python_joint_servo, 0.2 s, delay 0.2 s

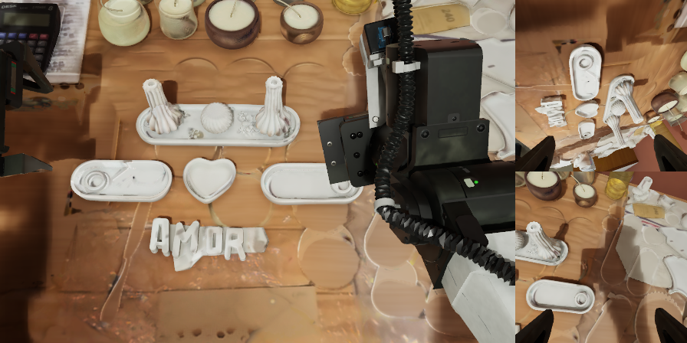R joints 8 65 50 -29 8 -9, 334 -198 179, 72 -4 -70, 14 -97 20, 93. L joints 4 89 78 -63 19 -92, 335 186 167, 28 -31 -91, 96 9 27, 91. Camera 43 -66 625, 46 1 -89, 1 -100 0
right.servo_j([0.136, 1.137, 0.875, -0.513, 0.133, -0.150])
right.gripper.move(0.093)
left.servo_j([0.062, 1.559, 1.363, -1.095, 0.328, -1.603])
left.gripper.move(0.091)

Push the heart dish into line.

right.gripper.move(0.094)
left.servo_j([0.071, 1.524, 1.370, -1.083, 0.290, -1.599])
left.gripper.move(0.092)
